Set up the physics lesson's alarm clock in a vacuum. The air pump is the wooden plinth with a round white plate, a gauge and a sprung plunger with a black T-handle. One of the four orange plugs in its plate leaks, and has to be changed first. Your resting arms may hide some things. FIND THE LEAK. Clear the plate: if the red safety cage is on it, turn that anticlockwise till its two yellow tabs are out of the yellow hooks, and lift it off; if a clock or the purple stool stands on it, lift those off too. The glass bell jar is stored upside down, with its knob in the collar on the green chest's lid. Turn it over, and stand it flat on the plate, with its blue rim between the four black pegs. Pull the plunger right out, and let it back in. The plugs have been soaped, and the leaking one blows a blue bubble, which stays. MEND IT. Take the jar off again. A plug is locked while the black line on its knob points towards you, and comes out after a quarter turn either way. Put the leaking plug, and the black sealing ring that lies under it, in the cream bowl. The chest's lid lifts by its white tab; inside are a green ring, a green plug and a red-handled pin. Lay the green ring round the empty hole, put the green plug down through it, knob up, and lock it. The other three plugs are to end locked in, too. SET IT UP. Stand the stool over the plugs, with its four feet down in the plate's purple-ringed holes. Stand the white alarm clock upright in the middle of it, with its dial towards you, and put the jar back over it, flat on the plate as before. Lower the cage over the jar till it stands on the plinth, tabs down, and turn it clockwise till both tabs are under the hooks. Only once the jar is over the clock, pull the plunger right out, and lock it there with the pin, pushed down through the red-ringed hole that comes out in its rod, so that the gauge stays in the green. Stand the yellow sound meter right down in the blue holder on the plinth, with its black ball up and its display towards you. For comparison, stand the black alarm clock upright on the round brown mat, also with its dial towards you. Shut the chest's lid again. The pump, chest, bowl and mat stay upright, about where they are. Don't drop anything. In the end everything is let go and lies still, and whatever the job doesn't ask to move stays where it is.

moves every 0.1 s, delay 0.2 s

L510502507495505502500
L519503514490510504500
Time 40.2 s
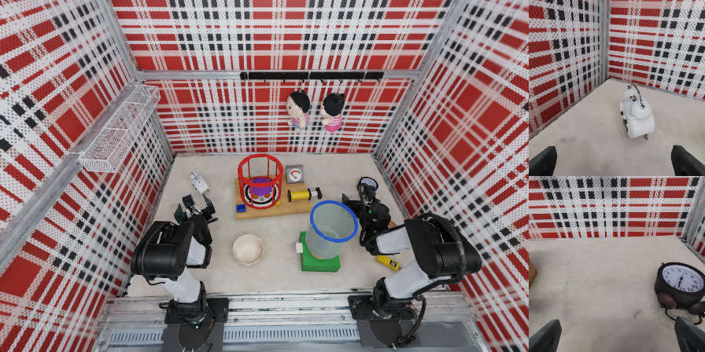C549 R598683386502521598600501497094 L431676377460504592591494540094

L528502518485515506500
L535501519483519507500
L538506515479521508495
L539513511476522508495
L540515507475523508495
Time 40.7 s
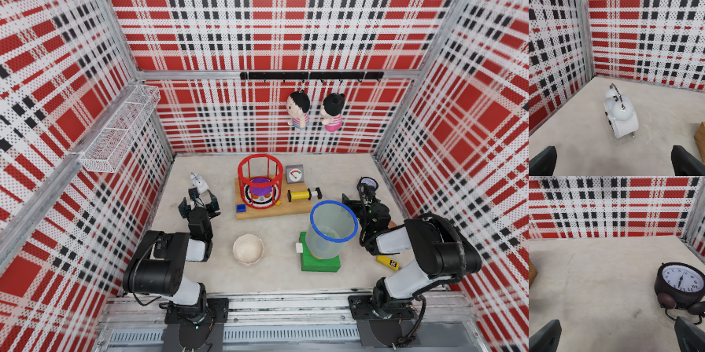C549 R598683386502521598600501497094 L439673382473513595596503527092

L540513504476523507500
L540511500476523507500
L540508498477523506500
L540504494478523505495
L540502492478524505495
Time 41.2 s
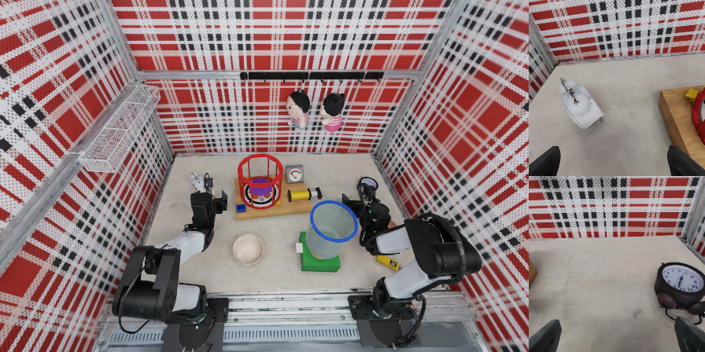C549 R598683386502521598600501497094 L451675386493534594599513503088

L539500489479524504495
L538497486479524503500
L538497483479524502500
L538497481478524502500
L528503483483518502500
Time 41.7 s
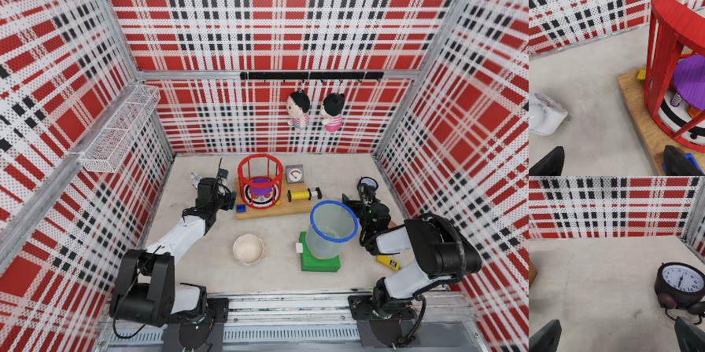C549 R598683386502521598600501497094 L464672386515554583595515473082

L526506483483517501500
L523506482484516500500
L524500486486515499500
L520497488490512499500
L518500490492510499500
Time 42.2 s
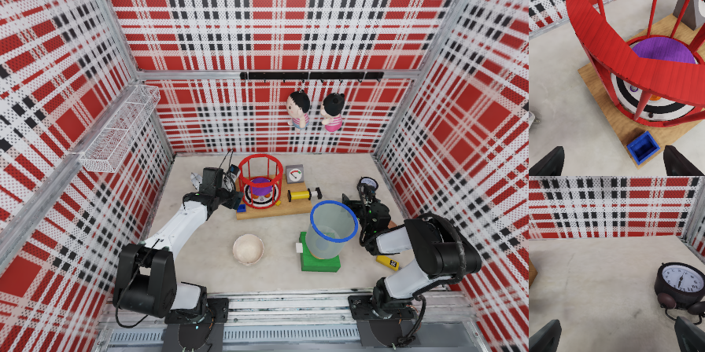C549 R598683386502521598600501497094 L474671382529569566588509453082

L516503493493509499500
L515503496494508499500
L515501498495508499500
L515499499496507498500
L515499499497507498500
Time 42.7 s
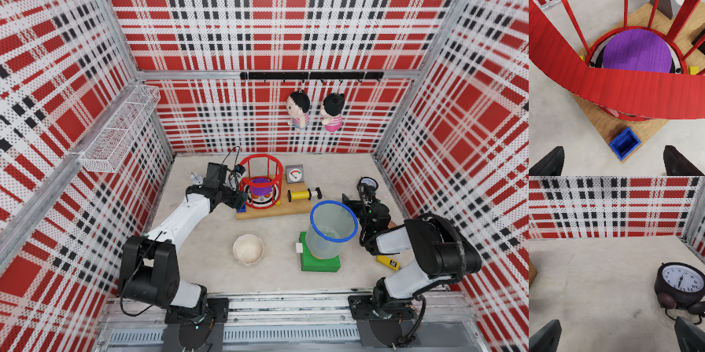C549 R598683386502521598600501497094 L478672380535575557583504444082

L513498498497506498500
L511497498498505498500
L509496498499504498500
L507496499500504499500
L507496499500503499500
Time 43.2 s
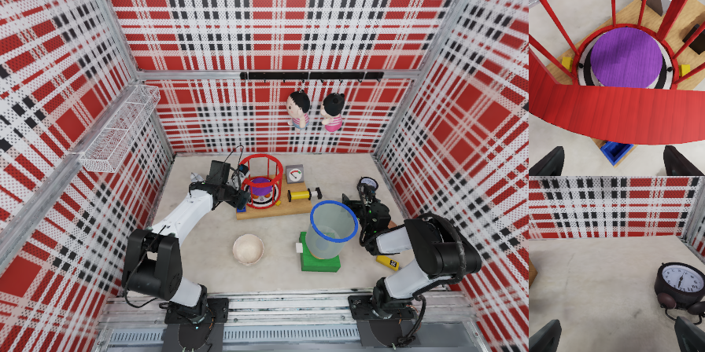C549 R598683386502521598600501497094 L481673380537576552581501441082

L506496499500503499500
L506496499499503499500
L505496499
L503498499
L502500498
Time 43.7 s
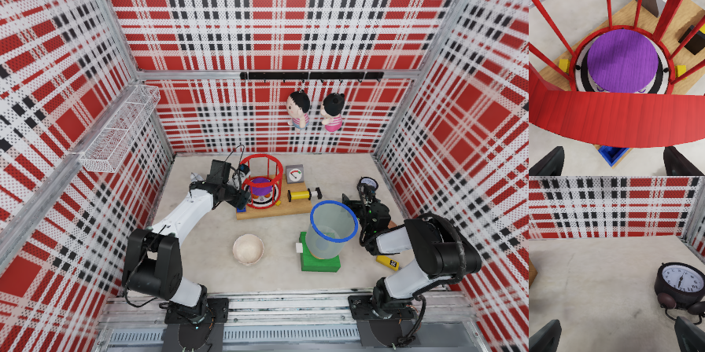C549 R598683386502521598600501497094 L482672380539576552579501439082

hold
hold
hold
hold
hold
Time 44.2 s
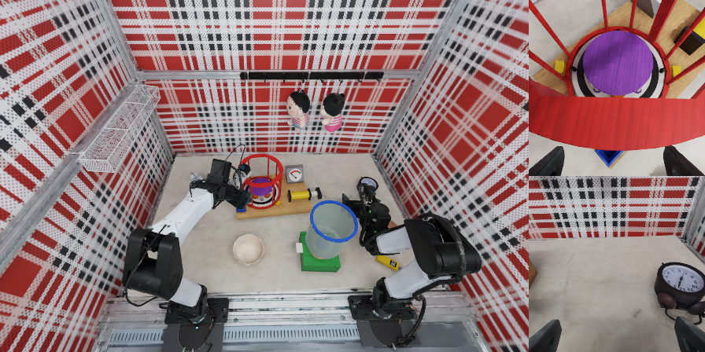C549 R598683386502521598600501497094 L483672380540577550579500438082

L503505505
L506510508
L508513511501501500500
L508512513
L506509513
L506508513503499500500
L504507511
L503507509
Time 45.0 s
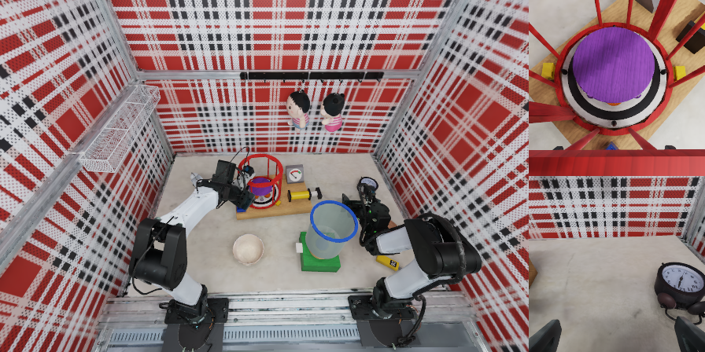C549 R598683386502521598600501497094 L486678383541578548577499436082

L501504508502498500500
L500503507502498500500
L499502506502497500500
L499501505502497500500
L498501504502497500460
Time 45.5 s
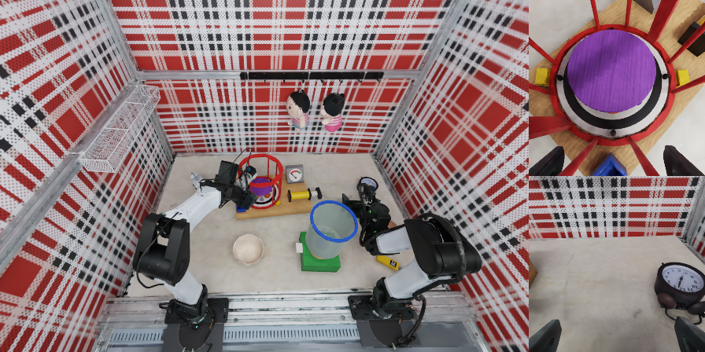C549 R598683386502521598600501497094 L488680384541577548577499436082

L497502504501497500460
L497502503501497501478
L497502502501498501489
L497502502501498501489
L498502502501499501489
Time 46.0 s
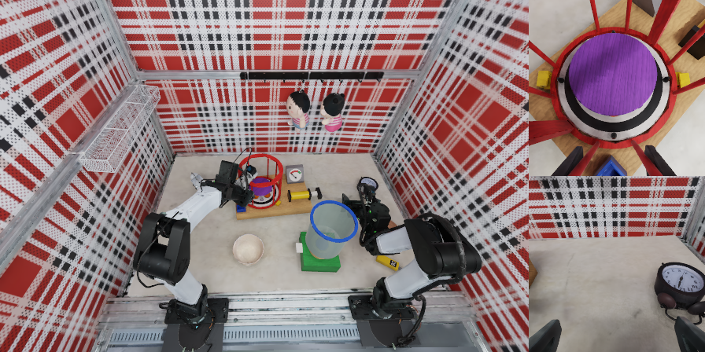C549 R598683386502521598600501497094 L488679385541577549577500436051

L502502499501492500490
L507502496500485500490
L510502494500478500490
L511502494500475500490
L507502496500480500490
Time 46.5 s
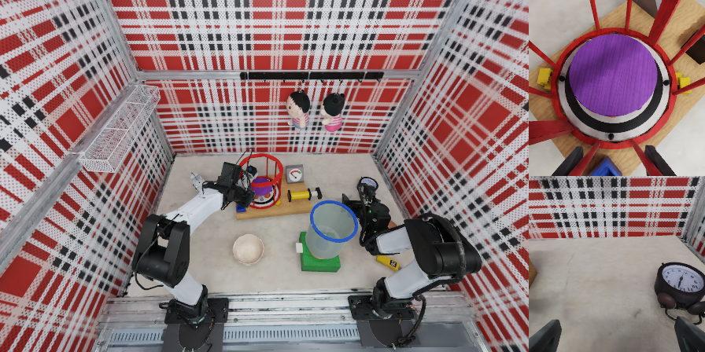C549 R598683386502521598600501497094 L489679384537576553582500442051

L506502498500482500490
L506502498500484500490
L507502497500484500490
L504502499500488500490
L501502500499492500490
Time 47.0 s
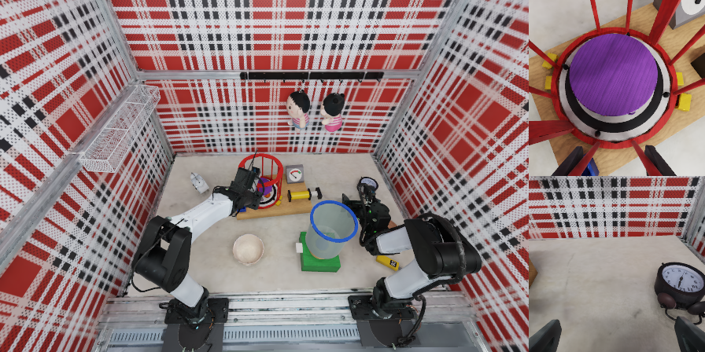C549 R598683386502521598600501497094 L494679382522576561594501465051

L499502501499496500490
L499499501
L499497501
L499494501
L499492501
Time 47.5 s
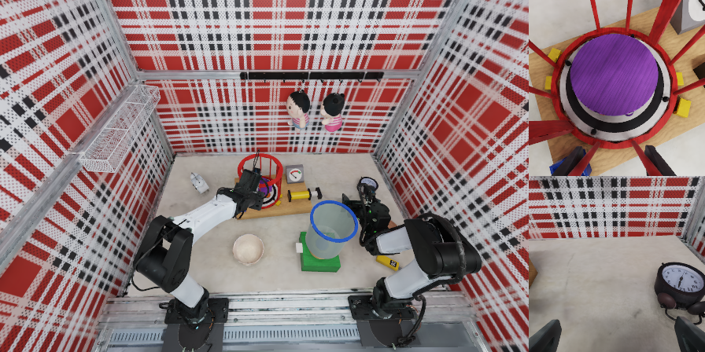C549 R598683386502521598600501497094 L494679382520576562595500469051

L499492501
L499492501
L499492501
L499492501
L499492502
L499493502
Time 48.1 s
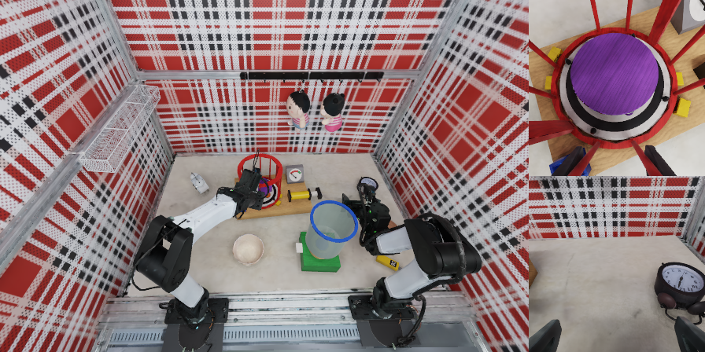C549 R598683386502521598600501497094 L494679381519577561595500470051

L499495501
L499498501
L500498501
L500498501
L500498501
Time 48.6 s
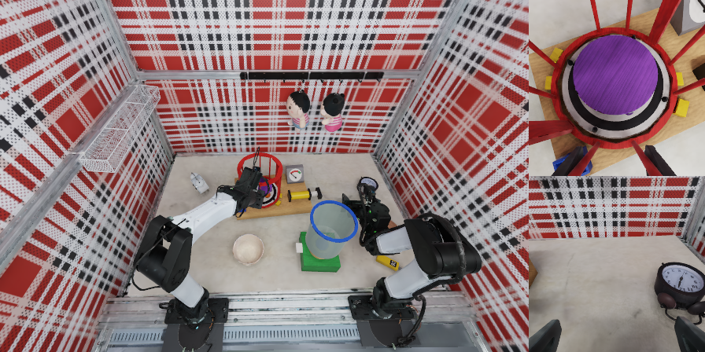C549 R598683386502521598600501497094 L494678382519577561596500471051

L500498501
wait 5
L500491501
L499484501
L500469500
L501457499
L487453491500496499490
L472456483498492499490
L459475474496488499490
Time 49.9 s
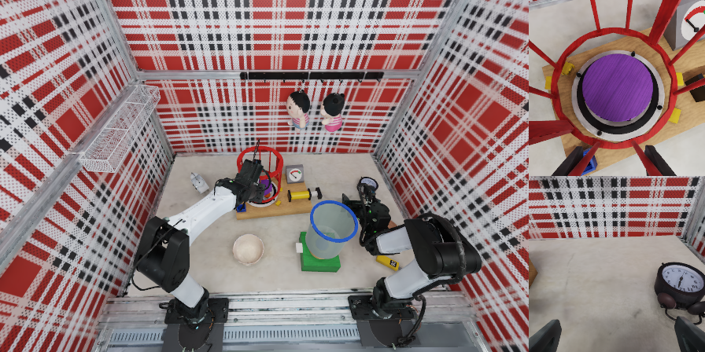C549 R598683386502521598600501497094 L495668384517576563596501472051

L453491472495485499490
L451504472495484500490
L466513478494488500490
L468518477494488500490
L467518477495487500490
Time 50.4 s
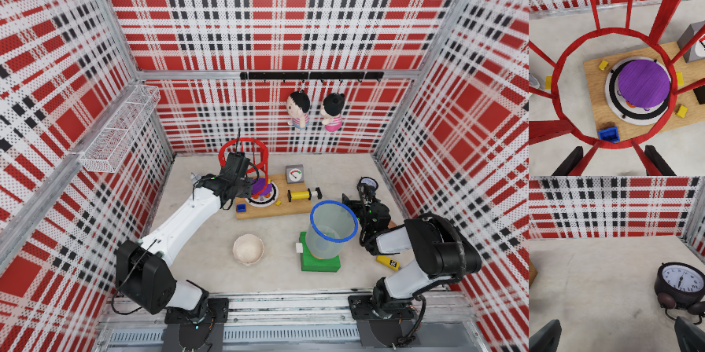C549 R598683386502521598600501497094 L481656377509575566599500487051

L459519472496485500490
L468513478497488500490
L470513478498488499490
L469516477498487499490
L462521471497484499490
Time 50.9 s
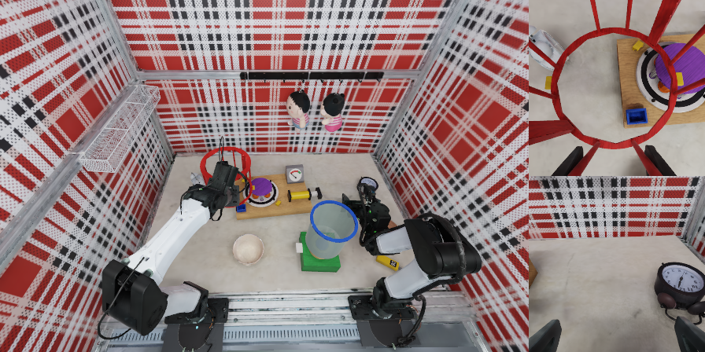C549 R598683386502521598600501497094 L469660370498577564600500503051

L460520469497482499490
L461520468498482500490
L463521467498482500490
L463523465497482500490
L464523464497482500490
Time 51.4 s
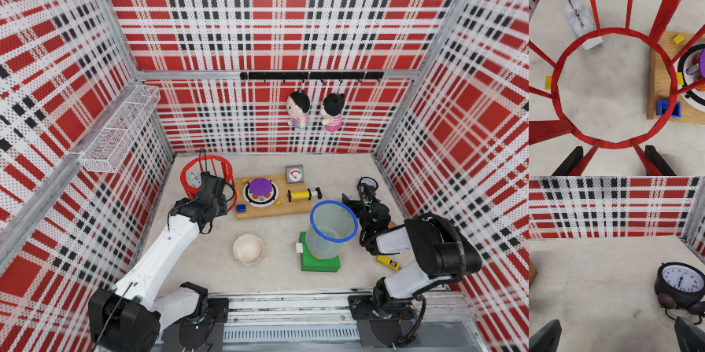C549 R598683386502521598600501497094 L454664360485576563597499525051

L466523465497482500490
L467525464497482500490
L467526462497481501490
L469526463497482501490
L472528464497483501490
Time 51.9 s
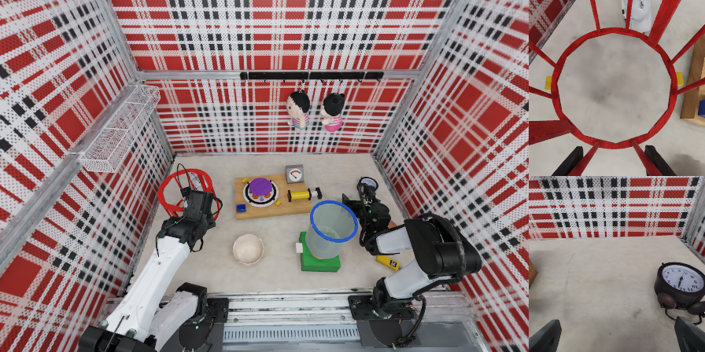C549 R598683386502521598600501497094 L443669350473576560590497544051

L476529468497484501490
L480529471496486501490
L483526475496489501490
L486521480496491501490
L490521484496494501490
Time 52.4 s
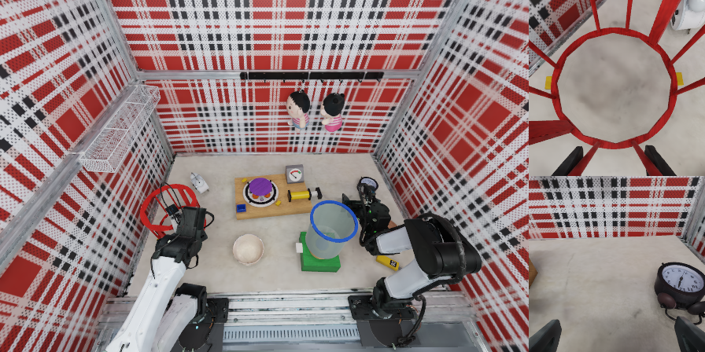C549 R598683386502521598600501497094 L434675339462575554580497561051

L493522487496495501490
L494523488496496501490
L494521490497496501490
L494518492498497500490
L494517493498497500490
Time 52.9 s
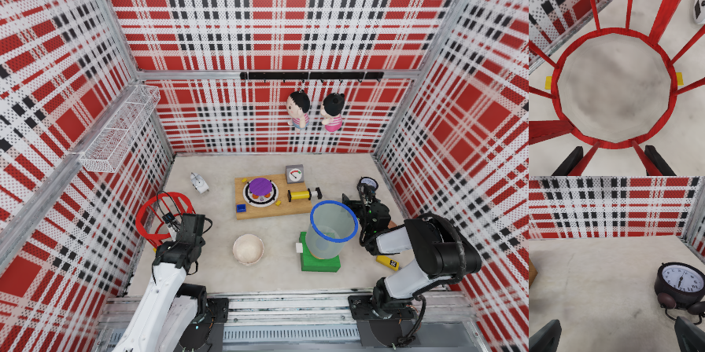C549 R598683386502521598600501497094 L431680335458576550576498565051

L495517493498497501490
L498516495
L498513495
L498510496
L498509496
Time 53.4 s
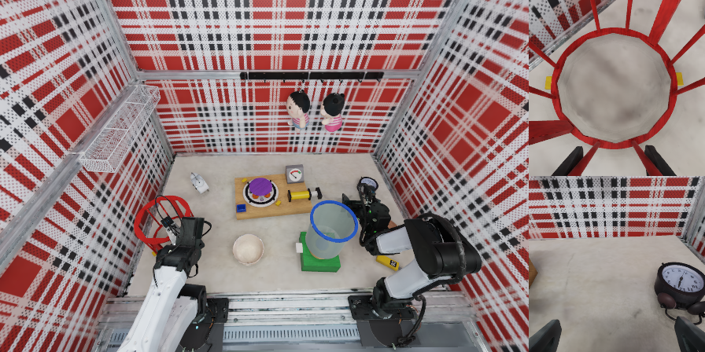C549 R598683386502521598600501497094 L430683334457575550573497568051

L498510495
L498510495
L499509495
L499505497
L499502499
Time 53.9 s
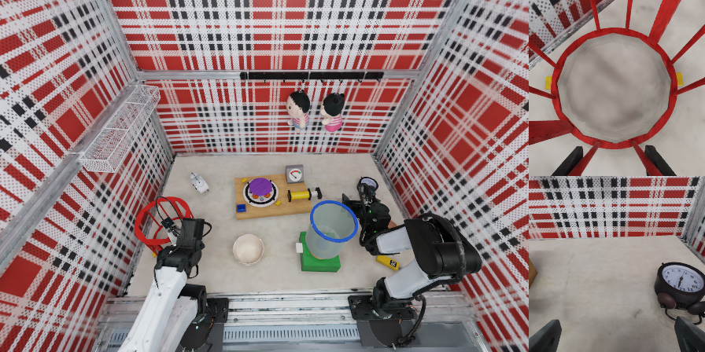C549 R598683386502521598600501497094 L430685334456575549573498568051

hold
hold
L501506500
L501510501
L500511501500501500490
L501509502
